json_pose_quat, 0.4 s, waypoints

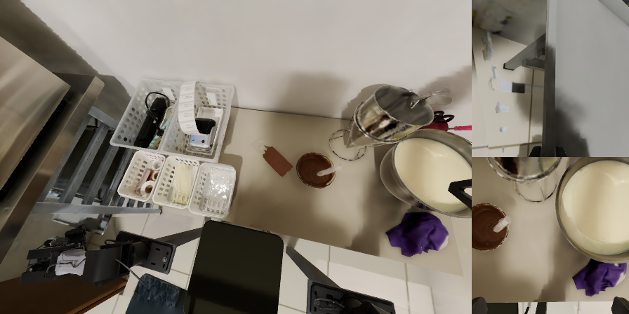R 274 -358 304, 44 -1 -90, -2 -100 0, 92. L -71 894 -305, 48 63 -61, 79 0 61, 11. Camera 181 -21 566, 32 16 -94, 20 -98 -10
{"right": {"position": [0.274, -0.358, 0.304], "rotation": [0.001, 0.974, -0.010, 0.225], "gripper": 0.092}, "left": {"position": [-0.071, 0.894, -0.305], "rotation": [0.008, -0.553, -0.707, -0.440], "gripper": 0.011}}

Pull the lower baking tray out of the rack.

{"left": {"position": [-0.078, 0.890, -0.303], "rotation": [-0.005, -0.550, -0.708, -0.443], "gripper": 0.004}}
